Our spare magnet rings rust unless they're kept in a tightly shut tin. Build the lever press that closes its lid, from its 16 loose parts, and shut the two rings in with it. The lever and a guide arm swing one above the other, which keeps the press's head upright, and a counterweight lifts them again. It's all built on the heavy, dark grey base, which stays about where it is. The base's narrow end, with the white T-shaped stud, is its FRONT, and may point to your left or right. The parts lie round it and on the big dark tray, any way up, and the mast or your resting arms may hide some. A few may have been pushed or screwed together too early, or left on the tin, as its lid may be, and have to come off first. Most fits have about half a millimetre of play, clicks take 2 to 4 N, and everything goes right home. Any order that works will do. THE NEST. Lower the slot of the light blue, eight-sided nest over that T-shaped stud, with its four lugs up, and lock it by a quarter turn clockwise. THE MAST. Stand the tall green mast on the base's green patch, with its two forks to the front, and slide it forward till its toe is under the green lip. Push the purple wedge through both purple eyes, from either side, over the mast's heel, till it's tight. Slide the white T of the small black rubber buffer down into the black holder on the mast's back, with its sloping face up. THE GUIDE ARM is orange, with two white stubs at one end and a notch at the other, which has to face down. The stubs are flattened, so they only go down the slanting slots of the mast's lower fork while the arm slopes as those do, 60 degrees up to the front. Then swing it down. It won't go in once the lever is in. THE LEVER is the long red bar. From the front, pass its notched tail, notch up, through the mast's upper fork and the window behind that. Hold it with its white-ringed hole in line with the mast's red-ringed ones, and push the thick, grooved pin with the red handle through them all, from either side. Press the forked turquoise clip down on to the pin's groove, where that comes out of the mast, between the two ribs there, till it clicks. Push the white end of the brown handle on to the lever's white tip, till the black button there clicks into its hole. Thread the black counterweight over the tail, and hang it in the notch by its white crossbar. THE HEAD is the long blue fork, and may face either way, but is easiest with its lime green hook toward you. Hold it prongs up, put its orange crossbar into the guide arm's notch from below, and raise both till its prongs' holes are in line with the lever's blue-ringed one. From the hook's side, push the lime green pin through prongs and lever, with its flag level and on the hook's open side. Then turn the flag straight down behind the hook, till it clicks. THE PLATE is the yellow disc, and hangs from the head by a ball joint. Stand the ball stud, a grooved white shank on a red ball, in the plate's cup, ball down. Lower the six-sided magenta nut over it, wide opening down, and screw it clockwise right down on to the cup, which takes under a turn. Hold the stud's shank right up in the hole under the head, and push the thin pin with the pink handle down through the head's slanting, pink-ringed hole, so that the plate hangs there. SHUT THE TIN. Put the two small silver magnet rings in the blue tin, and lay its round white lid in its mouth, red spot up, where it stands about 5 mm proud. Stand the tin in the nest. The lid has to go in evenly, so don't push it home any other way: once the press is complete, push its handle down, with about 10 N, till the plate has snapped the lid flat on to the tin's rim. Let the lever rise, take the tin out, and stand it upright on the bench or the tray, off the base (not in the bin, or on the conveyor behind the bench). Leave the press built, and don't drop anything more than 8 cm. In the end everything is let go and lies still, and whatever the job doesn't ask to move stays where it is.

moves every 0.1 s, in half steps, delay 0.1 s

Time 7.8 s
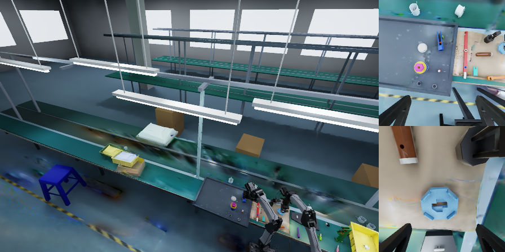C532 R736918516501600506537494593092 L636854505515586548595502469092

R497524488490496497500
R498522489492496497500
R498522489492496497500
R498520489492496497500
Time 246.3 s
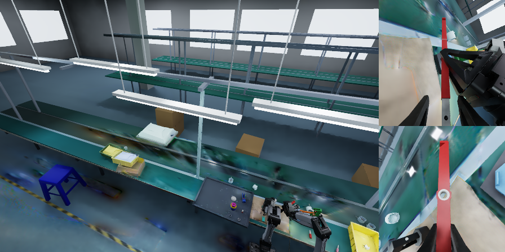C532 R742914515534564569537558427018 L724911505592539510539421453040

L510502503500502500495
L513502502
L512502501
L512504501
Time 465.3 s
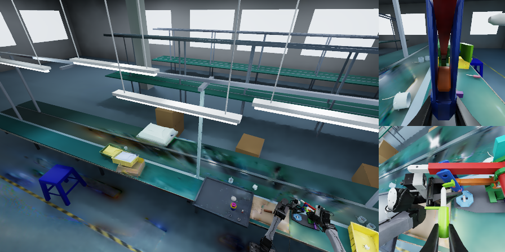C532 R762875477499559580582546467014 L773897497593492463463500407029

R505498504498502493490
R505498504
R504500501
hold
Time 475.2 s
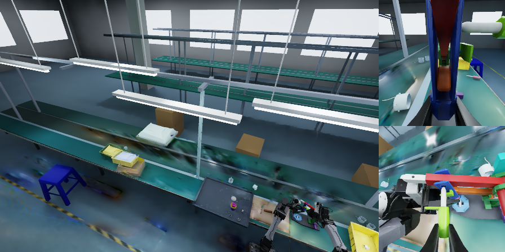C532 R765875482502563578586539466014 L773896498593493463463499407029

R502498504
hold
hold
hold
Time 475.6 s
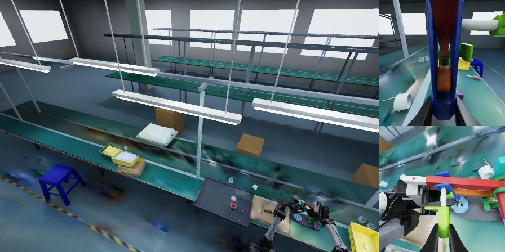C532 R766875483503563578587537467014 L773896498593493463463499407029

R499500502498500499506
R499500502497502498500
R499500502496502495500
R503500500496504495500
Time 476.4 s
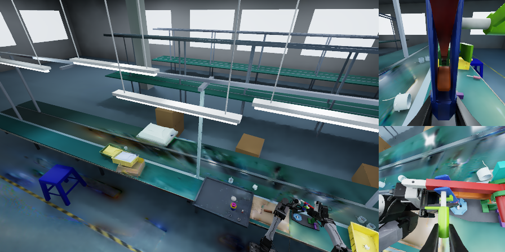C532 R766874484505563577587535466014 L773896498593493463463500407029

R501498496496504492500
R501498496495504494500
R502496497495504494500
R502496497494502491500
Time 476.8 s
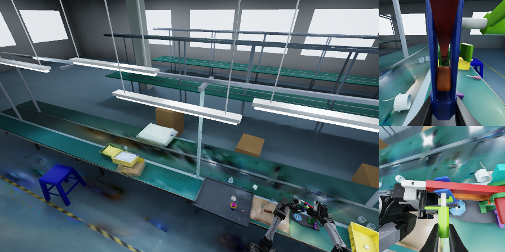C532 R766874484508564577588532465014 L773896498593492463463500407029

R504496498494504488500
R506494499495504486500
R507494500495504484500
R509494502495504484500
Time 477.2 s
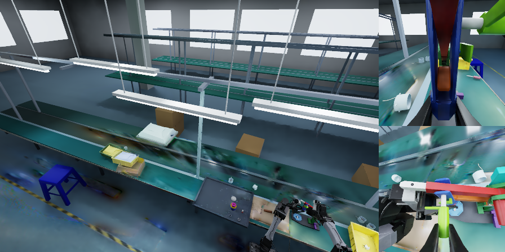C532 R767874485511565575589527464014 L773896498593492463463500407029

R509494504493504482500
R511494506493504480500
R510494507491504478500
R509494504492504477500
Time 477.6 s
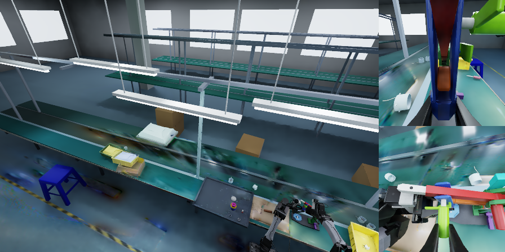C532 R767874487516566573591519463014 L773896498593492463463500407029

R511494506491504476500
R509494504491502476500
R507494508491502478500
R504494508493500480500
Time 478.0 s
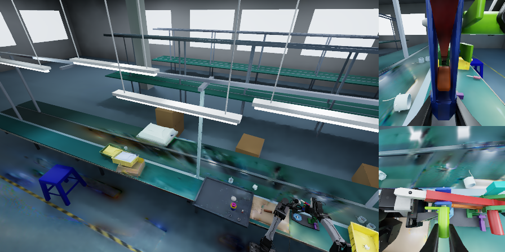C532 R768874489523567570592508462014 L773896498593492463463500407029

R504494505493500485500
R504494505497500490500
R502494504500502493500
R502494504
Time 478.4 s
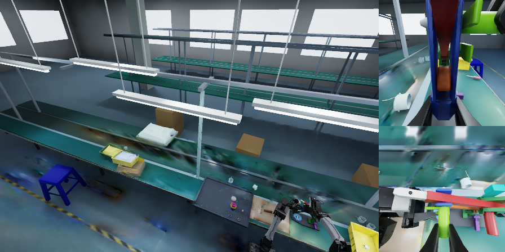C532 R768874489526569568593501463014 L773896498593492463463499407029

R502494504
R502494504
R502494504
R502494504
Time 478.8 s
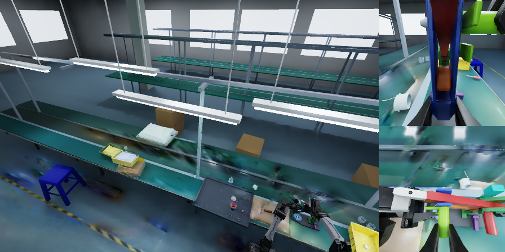C532 R768874489528568567593500462014 L773896498593492463463499407029

R502494504
R502494504
R502494504
R502494504
R502494504
R500498500502502501490
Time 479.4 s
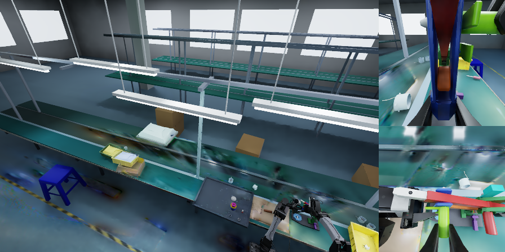C532 R768874489528568567593499462014 L773896498593492463463499407029

R498502499
hold
hold
R498502499502502501531
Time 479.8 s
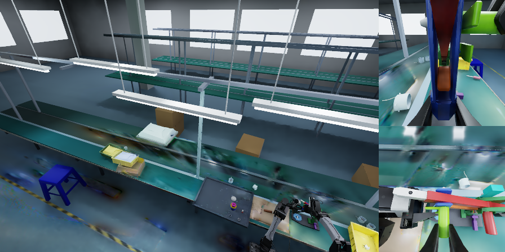C532 R768874489529568567592499462014 L773896498593492463463499407029

R498502499502502501531
R497504498499500502522
R495510494
R493512492495498504500
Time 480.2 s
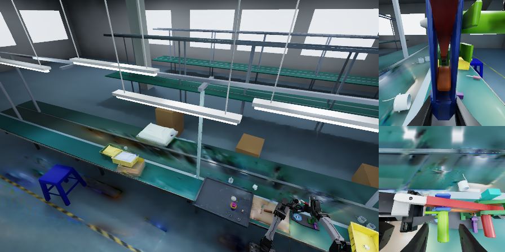C532 R769873490530566569592499461044 L773895497592492463463500407029

R493512492
R493510492
R493510492
R496510492
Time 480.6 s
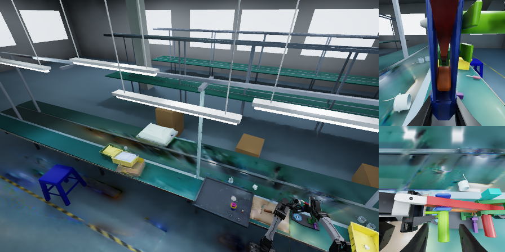C532 R769873490530566569592499461044 L773895497592492463463500407029

R496510492
R496510492
R498508493
R498506496
R500504497
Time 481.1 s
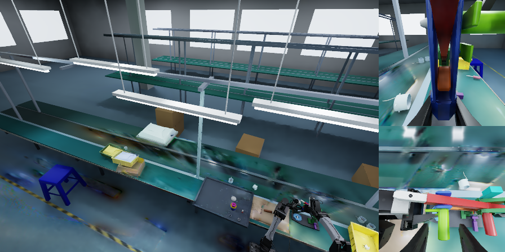C532 R769874489529568568592499461044 L773895497592492463463500407029

hold
hold
hold
R502498501506502502500
R499496504512502504500
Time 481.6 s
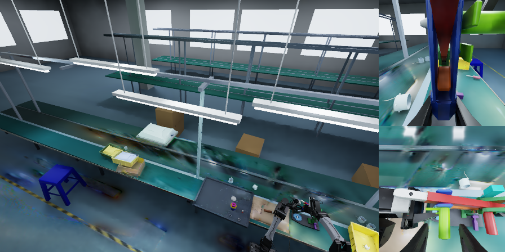C532 R768874489529568567592499462044 L773895497592492463463500407029

R499494504515504506500
R501480508522504507500
R503464512528506506500
R505460514531506505500
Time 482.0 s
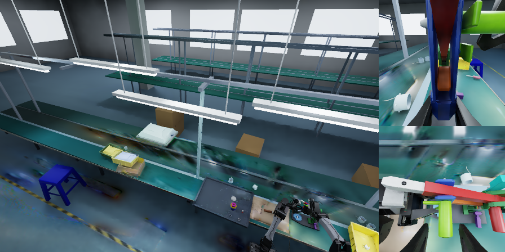C532 R767879488527570566592501461044 L773895497592492463463500407029

R505462514531508505500
R505466514531508505500
R505464514531508505500
R507462515531506505500
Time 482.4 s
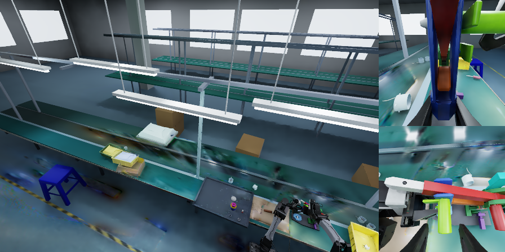C532 R767879487527566570591506459044 L773895497592492463463500407029

R507460515532506507500
R507460515532506507500
R505462514532508507500
R505460514532508507500
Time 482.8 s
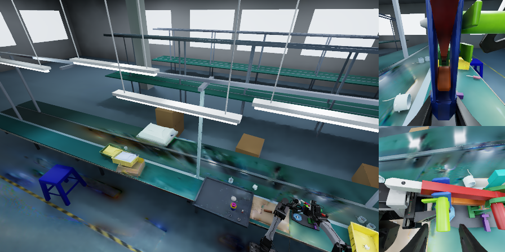C532 R767879487526562574590512458044 L773895497592492463463500407029

R505458514531508505500
R505458514531506505500
R505458514532506504500
R504460511534506505500
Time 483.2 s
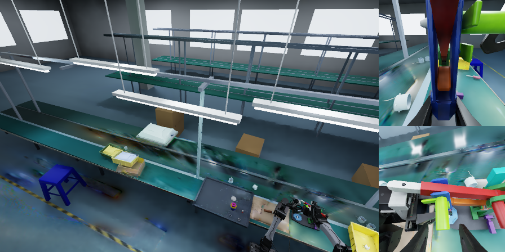C532 R767879487526558577588518456044 L773895497592492463463500407029

R504458511532506507500
R506456512532506507500
R505454514534506505500
R506458512532506504500
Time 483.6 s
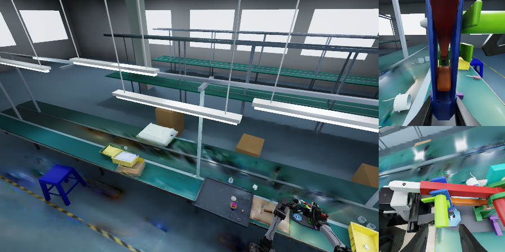C532 R767879487526553580587523456044 L773895497592492463463500407029

R504458511531506505500
R504454511531506505500
R504454511532508504500
R504456511532506504500
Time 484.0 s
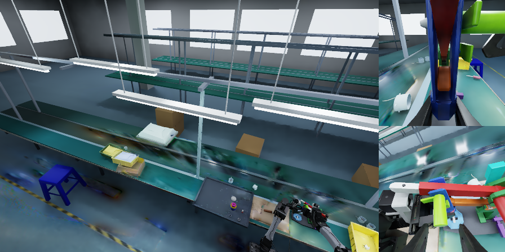C532 R767879487527549583585528456044 L773895497592492463463500407029

R504456511531506505500
R504454511531506505500
R504452511532506504500
R504454508532506504500
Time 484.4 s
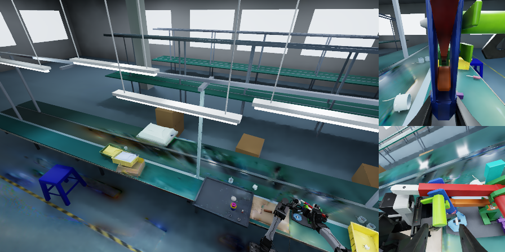C532 R767879487527545585583534456044 L773895497592492463463500407029

R504456508532506504500
R506454509532506504500
R506452509532508504500
R506452509532508504500
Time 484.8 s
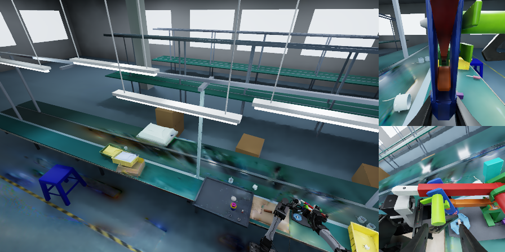C532 R767879487527541587581539457044 L773895497592492463463500407029

R507452508532508504500
R507452508530508503500
R507452508530508503500
R508450506530508503500
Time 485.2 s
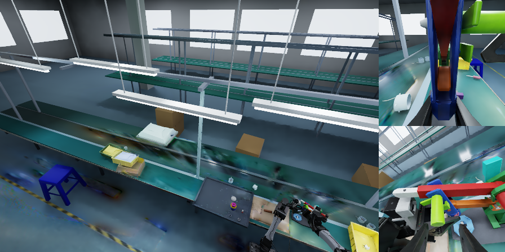C532 R767879487527536589579543458044 L773895497592492463463500407029

R508454506530508503500
R508454506530508503500
R508452506530510503500
R508452506529510501500
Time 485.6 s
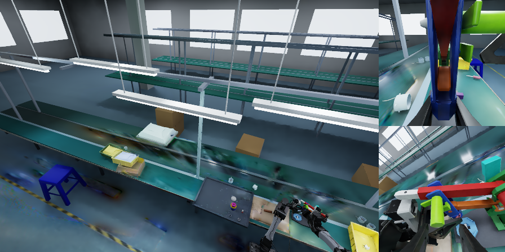C532 R767879488528532590578548459044 L773895497592492463463500407029

R508454506529510501500
R509456504528510503500
R509458504528510503500
R511458506528510503500
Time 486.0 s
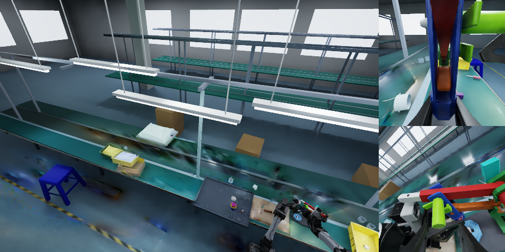C532 R767878488529528592576552460044 L773895497592492463463500407029

R509460504528510503500
R510464507526508502500
R510466507526508502500
R510466507525510503500
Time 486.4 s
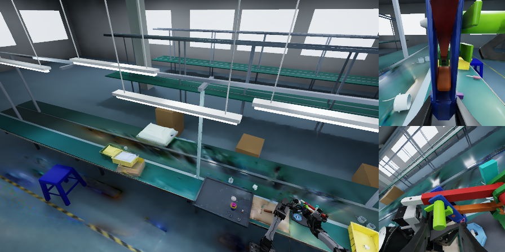C532 R767877488530523593574556463044 L773895497592492463463500407029

R510468507523510502500
R508468506523510502500
R508470506523510502500
R509472504523508502500
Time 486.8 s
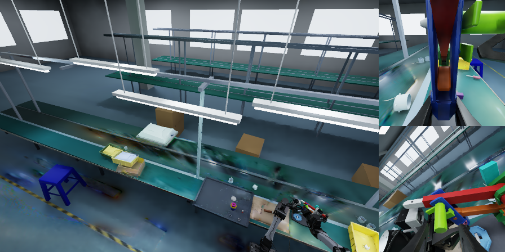C532 R767877489531519593572559464044 L773895497592492463463500407029

R511470506523508502500
R511468506523508502500
R511468506522510504500
R512468504522510504500
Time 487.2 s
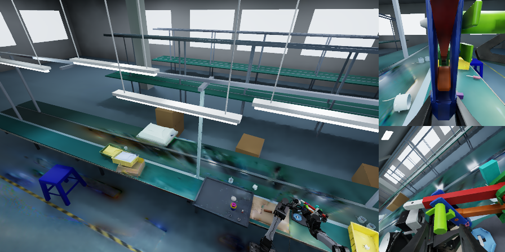C532 R767877490532515594571562466044 L773895497592492463463500407029

R510472503522510504500
R509474504522510504500
R509474504522508504500
R509470504523508502500
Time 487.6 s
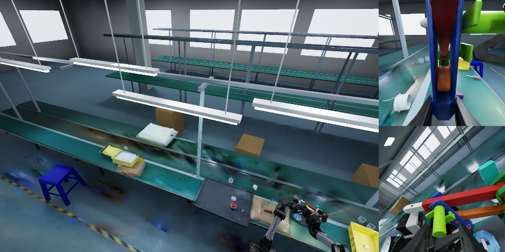C532 R768877490533512594569565467044 L773895497592492463463500407029

R509468502523508502500
R509468502523510502500
R509470502523510502500
R509472502522508504500
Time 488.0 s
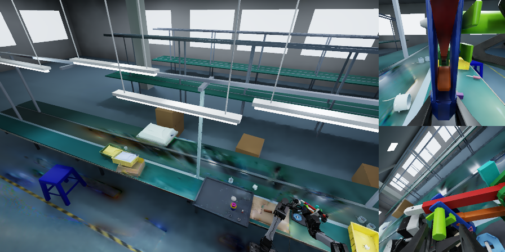C532 R768877491534508594567567469044 L773895497592492463463500407029

R509474502522508504500
R509476502519508504500
R509476502518508503500
R507476498516506502500
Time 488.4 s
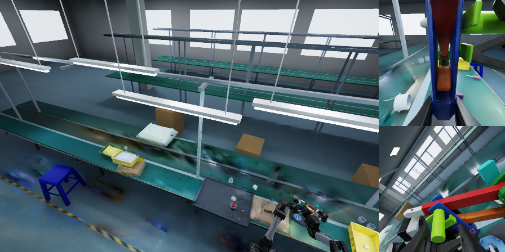C532 R768877492535506593566570471044 L773895497592492463463500407029

R507474498514506501500
R505476496513506500500
R506476499513506500500
R506476499513506500500
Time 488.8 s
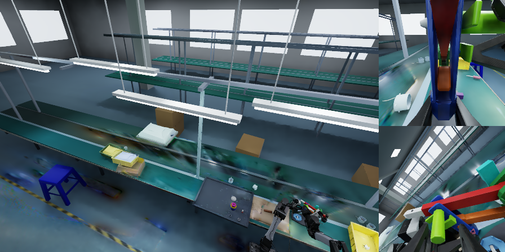C532 R769877492536505593565570471044 L773895497592492463463500407029

R506480499510504500500
R504486498507504500500
R501492498
hold
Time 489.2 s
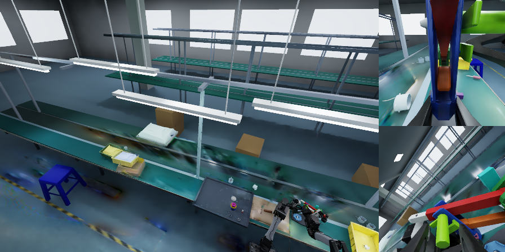C532 R769874492538500593565572473044 L773895497592492463463500407029

hold
hold
R500504500
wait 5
R500502500501500498500
R500502500501502498500
R497502500
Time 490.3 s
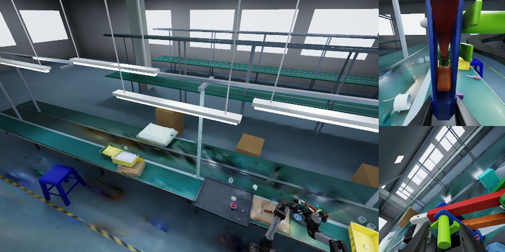C532 R769874491539500592564572473044 L773895497592492463463500407029

R497498500502502497500
R498496499
hold
hold
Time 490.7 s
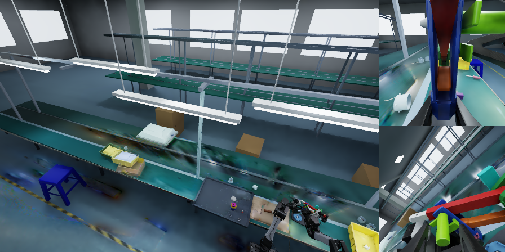C532 R769875491539500592564572473044 L773895497592492463463500407029

hold
hold
hold
hold
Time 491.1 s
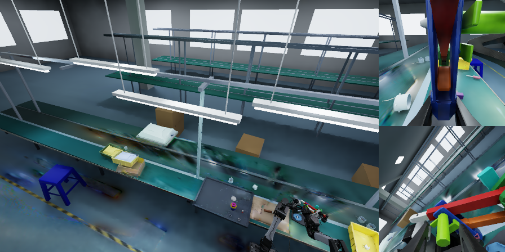C532 R769874491539499592564572474044 L773895497592492463463500407029

hold
R500500500498500499460
R500500500498500499460
R499500502498500499477
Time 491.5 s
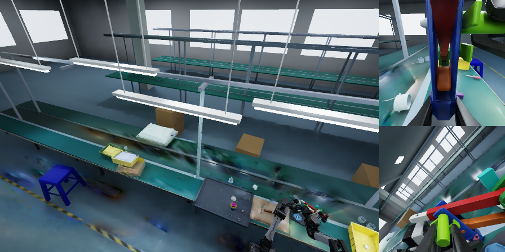C532 R769874491540498592565571473018 L773895497592492463463500407029

R499500502500500500486
R499500502500500500486
R500500500500500500486
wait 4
R499500502493500485490
R499500502489500472490
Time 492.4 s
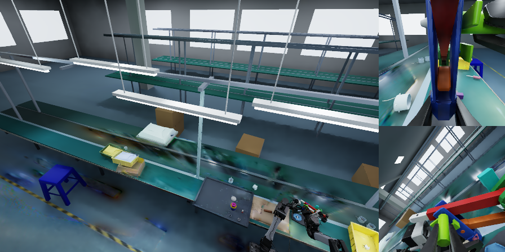C532 R769874491540498592566570473014 L773895497592492463463500407029

R499500502478502446490
R500500500467502426490
R500500500461502411490
R499500502458502405490
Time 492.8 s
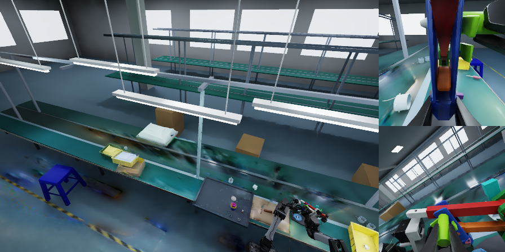C532 R769874491540498592580549466014 L773895497592492463463500407029

R499500502456502401490
R499500502455502400490
R499500502456502398490
R500500503456502398490
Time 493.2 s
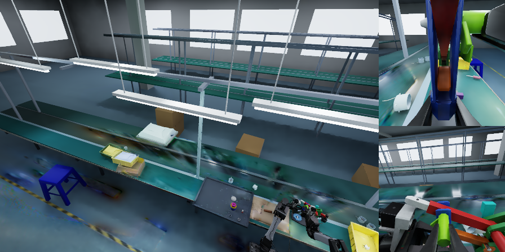C532 R769874491540498592592499460014 L773895497592492463463500407029

R500500503456502398490
R499500502456500398490
R499500502463500413490
R499500502467500426490
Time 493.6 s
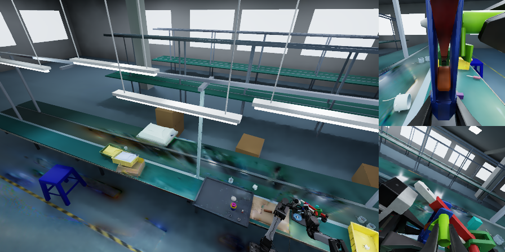C532 R769874491540498592578449465014 L773895497593492463463500407029

R499500502478500452490
R499502502487500473490
R499500502494498488490
R499502502496498495490
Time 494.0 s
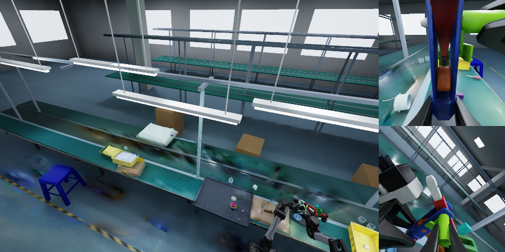C532 R769874491540498592563428471014 L773895497593492463463500407029

hold
hold
R499502502498498496526 L498500499501502498528
R500502503497500498526 L498500499501502498528
R500500503498500499521 L498500499501502498524
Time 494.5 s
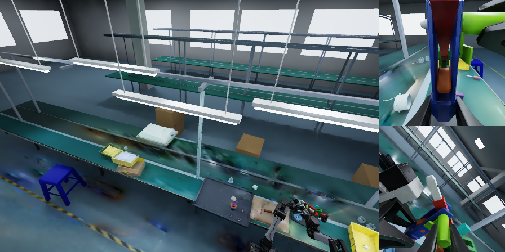C532 R769874491540499592562426472028 L773895497593492463463500407043

hold
hold
hold
hold
